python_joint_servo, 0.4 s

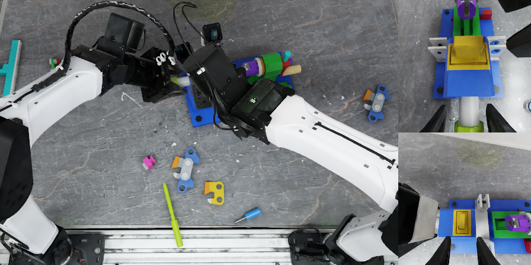R joints 48 95 71 -27 25 26, 345 -28 173, 69 15 -70, 22 -98 0, 32. L joints -24 105 70 -24 33 46, 365 43 106, 17 -68 -71, -98 -21 -3, 49. Camera 3 6 815, 32 -1 -95, -1 -100 1
right.servo_j([0.840, 1.653, 1.247, -0.469, 0.432, 0.453])
right.gripper.move(0.032)
left.servo_j([-0.419, 1.837, 1.219, -0.426, 0.576, 0.797])
left.gripper.move(0.049)

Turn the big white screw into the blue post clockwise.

left.servo_j([-0.345, 2.022, 1.482, -0.792, 0.807, 0.779])
left.gripper.move(0.048)
